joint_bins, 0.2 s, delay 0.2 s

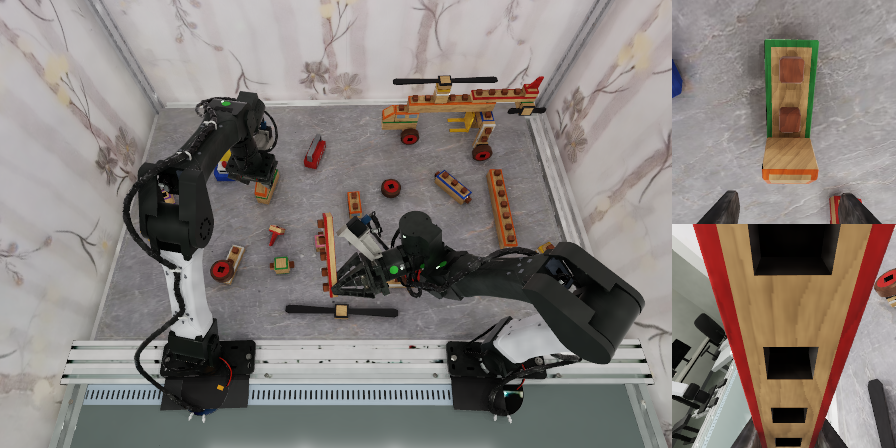R joints 48 84 26 43 -63 32, 113 27 168, -33 94 -12, 69 15 -71, 31. L joints -12 123 103 -69 2 3, 411 226 81, 4 -3 -100, -23 -97 2, 57. Camera -127 9 879, 47 2 -88, 1 -100 -2

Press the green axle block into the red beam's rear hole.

128 127 128 127 128 128 0 128 111 116 129 146 130 153
